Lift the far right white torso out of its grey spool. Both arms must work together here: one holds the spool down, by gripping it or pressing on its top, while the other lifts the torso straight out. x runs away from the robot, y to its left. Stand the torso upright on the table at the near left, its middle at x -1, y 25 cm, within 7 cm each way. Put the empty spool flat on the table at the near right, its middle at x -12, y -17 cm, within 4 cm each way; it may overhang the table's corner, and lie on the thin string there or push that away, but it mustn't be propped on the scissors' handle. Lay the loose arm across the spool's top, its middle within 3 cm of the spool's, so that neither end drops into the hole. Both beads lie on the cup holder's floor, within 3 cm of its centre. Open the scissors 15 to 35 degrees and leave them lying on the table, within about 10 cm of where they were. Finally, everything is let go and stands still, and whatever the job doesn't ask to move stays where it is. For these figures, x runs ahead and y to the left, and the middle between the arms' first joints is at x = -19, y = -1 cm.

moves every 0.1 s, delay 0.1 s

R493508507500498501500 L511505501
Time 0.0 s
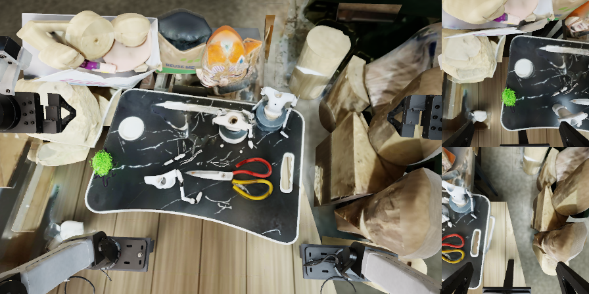C572 R588606295500589546600502496095 L413606300503590543600500494095

R486516514500495502500 L522509502501500500500
R475529526501486507500 L541516504503500500500
R467537536502479512500 L552516505507498500500
R462541545503471517470 L562516508511496499500
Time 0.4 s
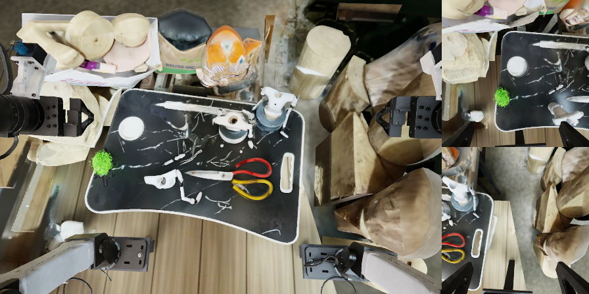C572 R584612298495590544600504502095 L422611300505591541599500489095

R457540551504464520470 L565515512514493499500
R456536552507459522484 L567514516517491498500
R455533549508457523500 L568513518519489497500
R454531546509456524500 L568510520520488496460
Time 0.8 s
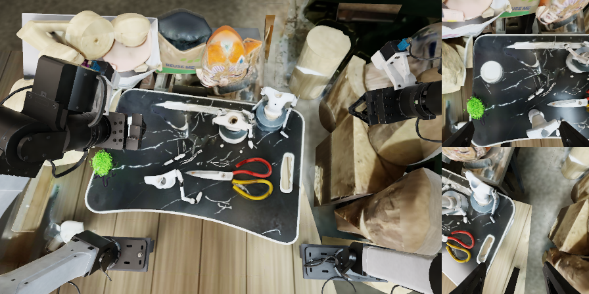C572 R575628312467587536592522531065 L446620300506588547599502483095

R454526545509456525500 L570509522521488496460
R451525543510457525500 L572509522521488496460
R447528538508457526500 L573509520521489496461
R446528524506463524500 L573507519522489495470
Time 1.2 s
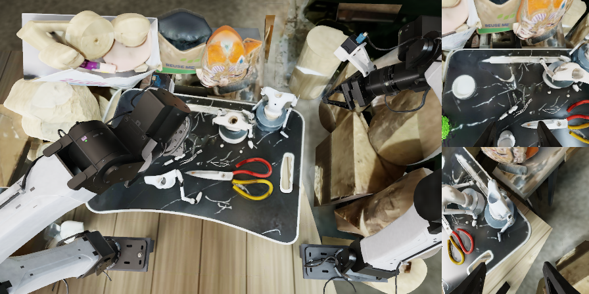C572 R565642330439577520567536566065 L471627302506580559599504485038

R447526513503469521500 L574504519522490495489
R455516499501479517500 L577498520523491493500
R464506495500487513500 L579495520523492492500
R477498493499494510500 L578498518522493492500
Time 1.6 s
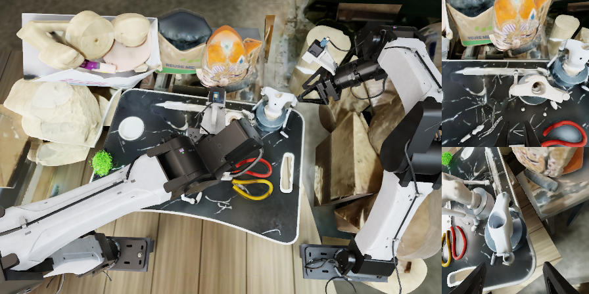C572 R552653337426567502539540583065 L496635304504570571599507488018

R486495494498498508500 L577503517521494494500
R491496495497499507500 L569511517519495495500
R492497494497499506500 L562517517518495495500
R493497494497499506500 L544525518516495496500
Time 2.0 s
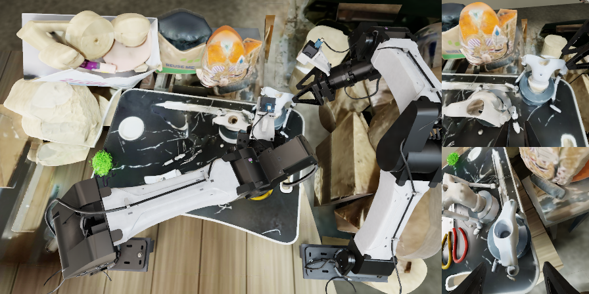C572 R549653337424565501535539585065 L521642308505558581599506490018

R493498494497499506500 L533529519514496496500
R494499494496499505500 L519532521512496496500
R495500494496500503500 L511533522511497497500
R497502495496500502500 L504527521509498498500
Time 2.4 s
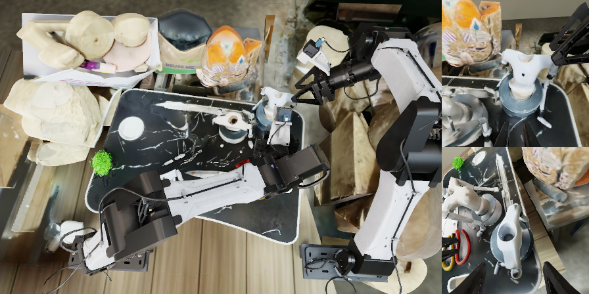C572 R548652336422562501533541585065 L531655313505550586600504492018

R498502497 L499524518506498499500
R499502499 L497512515505497499500
L498504510504498499500
L499501505503498500500
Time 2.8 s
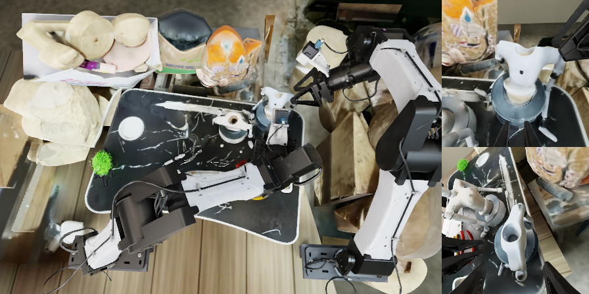C572 R547653335420561498532544584065 L532662317506547588600502492018

L497503503503498502500
L496504503502498503500
L496504503502498503500
L496505502501498503500
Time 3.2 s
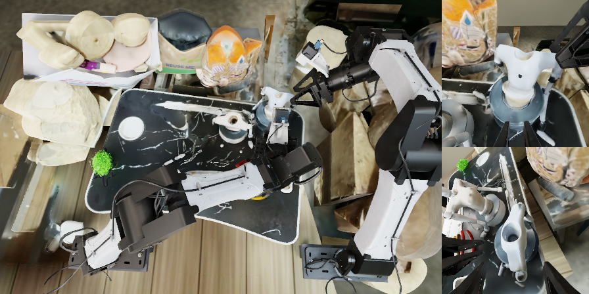C572 R547653335420560498532545584065 L532661317506545589600501492018

L497504502
L498501501
hold
L500498501
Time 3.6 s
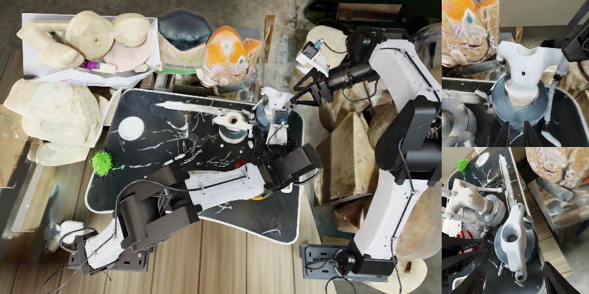C572 R547653335420561498532544584065 L531663317504545589600503494018

L500498501
L501498501
L501498501
L501498501
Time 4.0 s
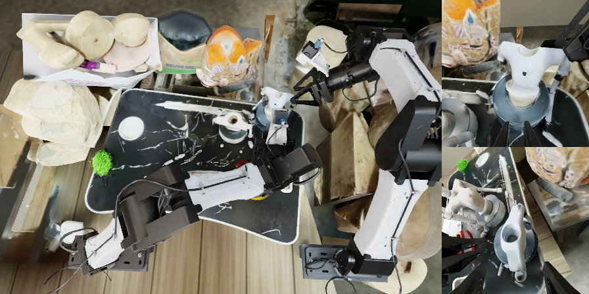C572 R547652335420561499532544584065 L531663317504545589600504494018

hold
hold
hold
R492506499 L503505506
R484511499 L504511513
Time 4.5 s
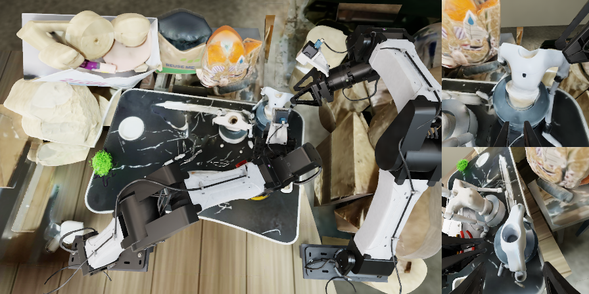C572 R547652336420561499532544584065 L531662318504545589600504494018

R477517498 L504517513
R475517498 L503520510
R480511501503501499500 L503521502498503501500
R485506504504502500500 L504521496496505502500
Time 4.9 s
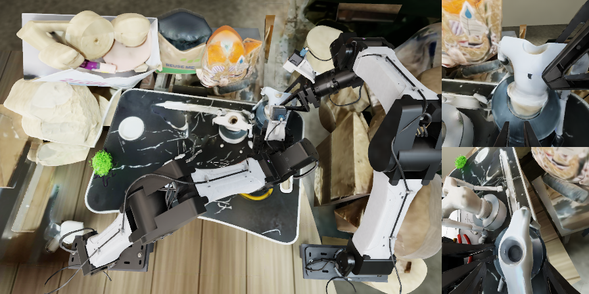C572 R539659334421561495531547583065 L530667322501544590600505496018

R493498506505502500500 L502526493494506504500
R498493505505501500500 L500531492493506506500
R501491504505501500500 L499531491493506506500
R501491502504501500500 L499531491492505505500
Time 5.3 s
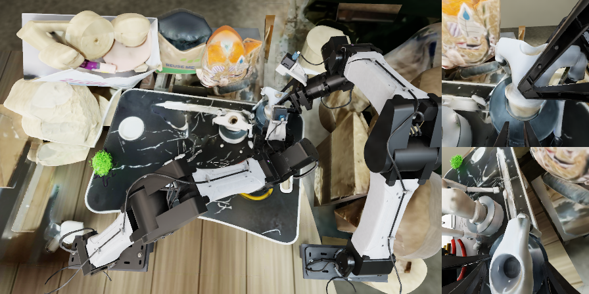C572 R536662334421561496532546583065 L531667322501544590600506495018

R501491502504501500460 L499531491492505505500
R501491501504500500460 L499531491492505505500
R501491500503500500471 L499530491493505505500
R502495502504500499482 L498530491493505505500
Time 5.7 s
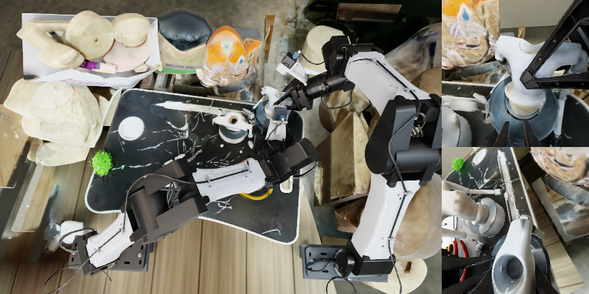C572 R536661334420560497532547582037 L531667322502544590600506495018

R502495502504500499482 L498530491493504505500
R501495503503500499482 L497529491493504505500
R501489504 L497529491492504505500
R501485504 L497529491492504505500
